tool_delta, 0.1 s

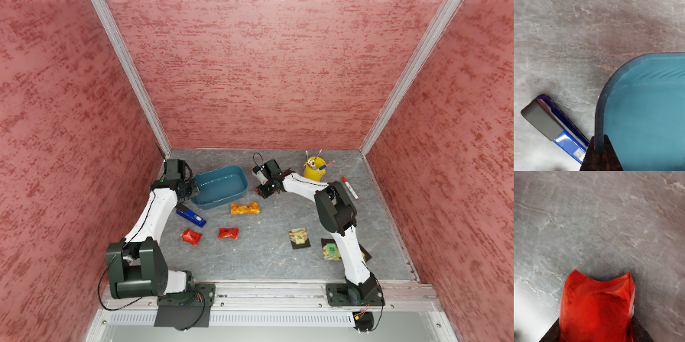R 38 862 568, -33 87 36, 74 0 67, 49. L -266 726 467, -2 86 51, 92 -18 34, 3. Camera 884, 1 78 62, 100 -1 0

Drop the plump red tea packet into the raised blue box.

R530501431505504498458 L500500500500500500497
